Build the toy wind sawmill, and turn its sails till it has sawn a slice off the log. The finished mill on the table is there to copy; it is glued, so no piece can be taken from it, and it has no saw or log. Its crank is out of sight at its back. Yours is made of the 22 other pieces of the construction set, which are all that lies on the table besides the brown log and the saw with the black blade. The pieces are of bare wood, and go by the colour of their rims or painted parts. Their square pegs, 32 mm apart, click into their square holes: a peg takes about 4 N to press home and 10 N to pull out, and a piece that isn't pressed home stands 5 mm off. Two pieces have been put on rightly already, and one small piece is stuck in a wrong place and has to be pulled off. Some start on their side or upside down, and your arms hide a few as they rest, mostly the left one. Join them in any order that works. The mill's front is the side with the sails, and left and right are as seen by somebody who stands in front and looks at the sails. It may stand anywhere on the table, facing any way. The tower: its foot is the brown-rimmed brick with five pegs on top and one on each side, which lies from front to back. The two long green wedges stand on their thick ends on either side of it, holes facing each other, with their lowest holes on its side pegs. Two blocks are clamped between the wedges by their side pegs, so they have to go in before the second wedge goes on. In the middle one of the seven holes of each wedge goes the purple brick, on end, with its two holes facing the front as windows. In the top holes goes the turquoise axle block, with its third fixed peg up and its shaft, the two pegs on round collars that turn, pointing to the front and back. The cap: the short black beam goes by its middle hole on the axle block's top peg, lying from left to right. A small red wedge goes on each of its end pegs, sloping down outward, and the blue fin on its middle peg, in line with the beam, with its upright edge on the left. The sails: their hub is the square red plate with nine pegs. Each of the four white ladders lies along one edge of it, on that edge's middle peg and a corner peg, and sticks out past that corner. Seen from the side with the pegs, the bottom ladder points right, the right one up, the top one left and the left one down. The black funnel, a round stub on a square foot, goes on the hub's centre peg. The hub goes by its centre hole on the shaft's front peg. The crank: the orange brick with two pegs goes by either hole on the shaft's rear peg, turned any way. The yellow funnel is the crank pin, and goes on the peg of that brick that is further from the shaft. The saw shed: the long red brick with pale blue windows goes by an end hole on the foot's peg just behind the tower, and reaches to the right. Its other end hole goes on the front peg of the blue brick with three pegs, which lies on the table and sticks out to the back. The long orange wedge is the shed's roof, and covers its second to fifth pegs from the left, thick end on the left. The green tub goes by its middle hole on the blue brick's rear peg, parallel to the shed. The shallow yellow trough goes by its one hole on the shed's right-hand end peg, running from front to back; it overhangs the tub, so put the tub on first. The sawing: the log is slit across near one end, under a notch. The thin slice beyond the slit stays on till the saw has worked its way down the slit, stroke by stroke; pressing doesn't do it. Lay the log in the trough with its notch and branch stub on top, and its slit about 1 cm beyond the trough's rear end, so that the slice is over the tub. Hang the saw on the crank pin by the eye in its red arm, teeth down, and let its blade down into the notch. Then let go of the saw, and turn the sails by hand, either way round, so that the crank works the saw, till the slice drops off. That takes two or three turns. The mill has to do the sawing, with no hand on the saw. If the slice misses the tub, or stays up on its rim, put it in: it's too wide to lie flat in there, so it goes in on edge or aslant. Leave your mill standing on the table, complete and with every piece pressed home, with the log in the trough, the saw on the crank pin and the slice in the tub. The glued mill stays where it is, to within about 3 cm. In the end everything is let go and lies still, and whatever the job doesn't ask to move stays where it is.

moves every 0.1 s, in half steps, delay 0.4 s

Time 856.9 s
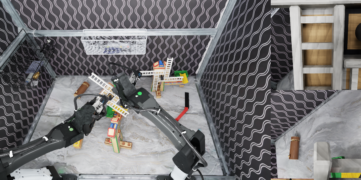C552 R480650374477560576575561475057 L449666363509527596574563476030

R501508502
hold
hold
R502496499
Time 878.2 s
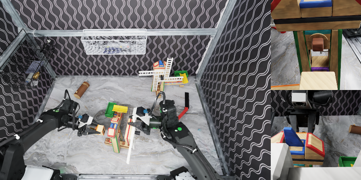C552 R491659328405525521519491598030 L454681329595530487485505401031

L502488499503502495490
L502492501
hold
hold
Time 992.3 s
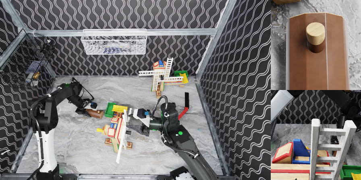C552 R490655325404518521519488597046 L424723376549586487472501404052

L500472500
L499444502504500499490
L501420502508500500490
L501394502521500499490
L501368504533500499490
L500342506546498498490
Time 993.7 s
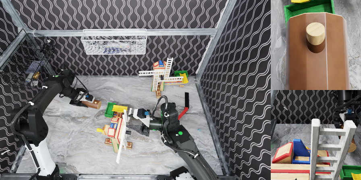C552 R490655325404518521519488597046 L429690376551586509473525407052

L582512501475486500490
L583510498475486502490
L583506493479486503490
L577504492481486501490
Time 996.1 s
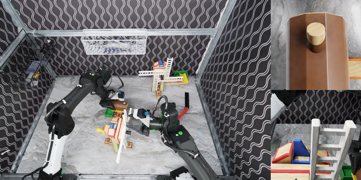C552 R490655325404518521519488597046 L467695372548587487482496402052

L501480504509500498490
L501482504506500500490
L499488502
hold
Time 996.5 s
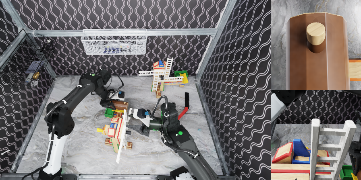C552 R490655325404518521519488597046 L468696373549586489483497402052

hold
hold
hold
hold
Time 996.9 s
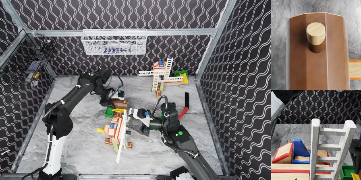C552 R490655325404518521519488597046 L468693374550586492483500401052

hold
L499504498
L501504498
hold
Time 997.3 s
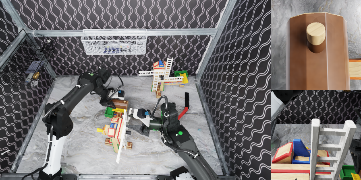C552 R490655325404518521519488597046 L468693374550586493483501401052

L499510504
L498516508500500500490
L498516508
L495520511
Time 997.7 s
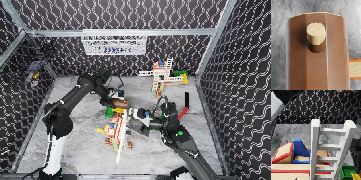C552 R490655325404518521519488597046 L468693374550586492483501401052

L494526513502500501490
L494526513
L495530509
L495532505
L495532505
L495528505
L497522505
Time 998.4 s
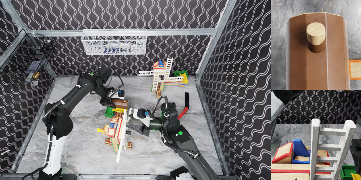C552 R490655325404518521519488597046 L468693375550586493483502401053

L495522505
L495520503
L495520503
L493520502
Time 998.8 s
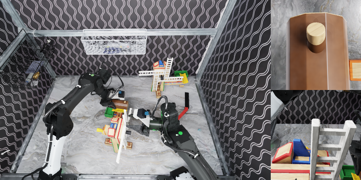C552 R490655325404518521519488597046 L468695375550586493483502401053

L495516503
L495508503
L497504505
L497504503
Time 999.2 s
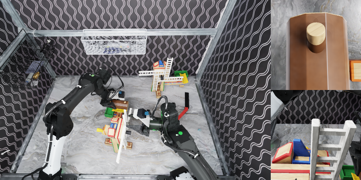C552 R490655325404518521519488597046 L468696375550586493483502401053

hold
hold
hold
hold
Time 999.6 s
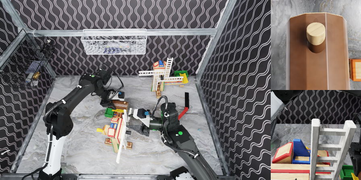C552 R490655325404518521519488597046 L468697375550586493483502401053

L500506500
L500512500
L500514500
L500516500499500498490
L502514501
L501512502
L503506503
L504504501
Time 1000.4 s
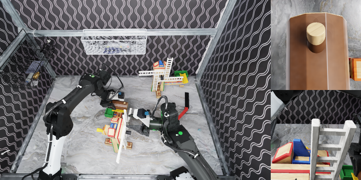C552 R490655325404518521519488597046 L468698375550587493483502401053

L504504501
L502502499
L504498501
L502498499
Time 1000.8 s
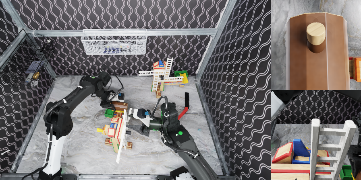C552 R490655325404518521519488597046 L467700375549587493483501401053

L502496499
L502496499
L502496499
L502496499
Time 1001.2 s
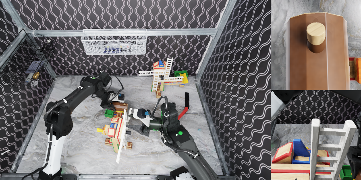C552 R490655325404518521519488597046 L467702375549587493483501401053

L502494499
L502494499
L502494499
L502494499
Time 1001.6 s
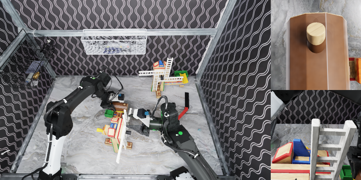C552 R490655325404518521519488597046 L467702375550586492483501402053

L502494501
L502494501
L502496501
L502496501
L502496501
L502496501500500500515
L502496501500500500515
L502496501500500500514
hold
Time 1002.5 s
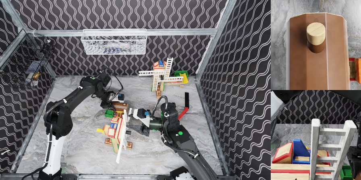C552 R490655325404518521519488597046 L467702375550586493483502402053

hold
hold
L494496498
L488490497
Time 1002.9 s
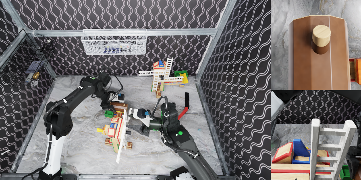C552 R490655325404518521519488597046 L467702375551586492483501402066

L486486496
L486484498
L484484498
L482486499
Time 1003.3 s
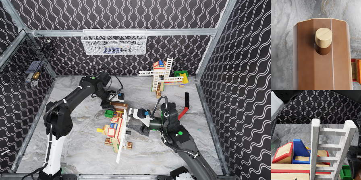C552 R490655325404518521519488597046 L468701376551586493483503402066

L482488497
L482486499
L482486499
L482486497
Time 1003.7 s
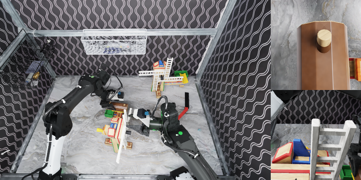C552 R490655325404518521519488597046 L467698376551586494483503401066

L483490495
L483490495
L484488498
L484486498
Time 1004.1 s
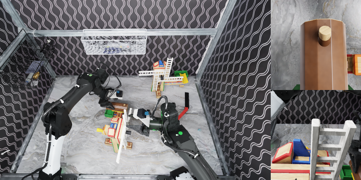C552 R490655325404518521519488597046 L466695377551586494484503401066

L483488495498504501500
L481490493495504503500
L476480496
L473474499498502501500
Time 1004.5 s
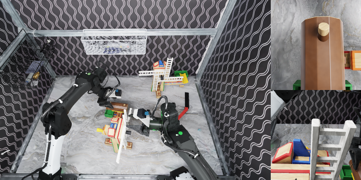C552 R490655325404518521519488597046 L464693377551586494484503401066

L478490498
L483514493491502504500
L490524491490504506500
L493524494493504504500
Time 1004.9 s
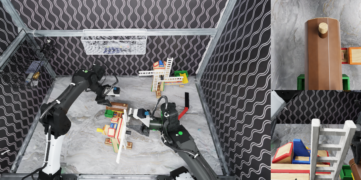C552 R490655325404518521519488597046 L463688377552586495484505401066

L495526497493504504500
L495530497493502504500
L496528499493502504500
L498528501493500502500
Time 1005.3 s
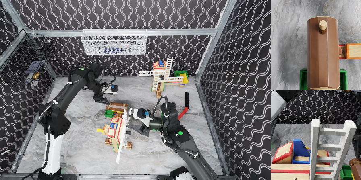C552 R490655325404518521519488597046 L460684377552585497484506401066

L498526501493500502500
L498516501
L498506499
hold
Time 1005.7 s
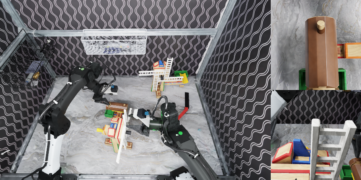C552 R490655325404518521519488597046 L460685377551586495483505402066

hold
hold
R517498498
R533494494
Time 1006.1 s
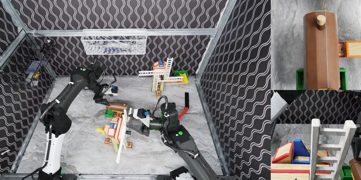C552 R490655325404518521519488597046 L460687377551586493483503402066

R541498503492506498500
R538502506485508496500
R528512520474514495500
R520518532466520495500
R518526540460524494500
R521530547456530492500
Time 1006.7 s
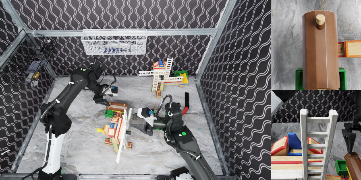C552 R495656327405519525523490597046 L460688377551586493483502402066

R526530550456534492500
R528530551456536492500
R530534551456538492500
R530534550456538494500
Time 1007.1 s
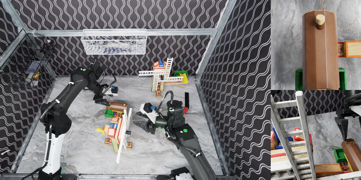C552 R498658331408526530532503595046 L460688377551586493483502402066

R533536548458540495500
R535536547458540493500
R536536545460540494500
R538534543460540494500
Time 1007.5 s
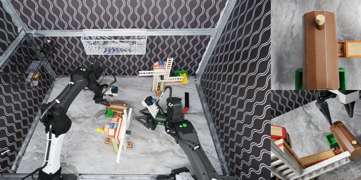C552 R501663339415536538547521586046 L460688377551586493483502402066

R541536540462542494500
R541536540462542494500
R544538537463542492500
R544538537463544492500
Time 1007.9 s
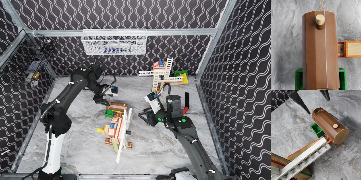C552 R505669346424548544562535570046 L460688377551586493483502402066

R547538533463544492500
R548538531465544491500
R550538528465546491500
R551538526465546491500
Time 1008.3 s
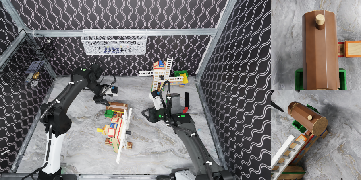C552 R510674351433557548574543552046 L460688377551586493483502402066

R554540523467546491500
R556540523468548489500
R557540519468548487500
R557538517468548487500
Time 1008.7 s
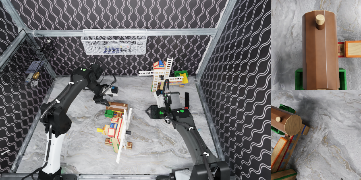C552 R517681356447570549585546525046 L460688377551586493483502402066

R558536516471548486500
R561538512471550486500
R562538508471550486500
R564536507471550484500
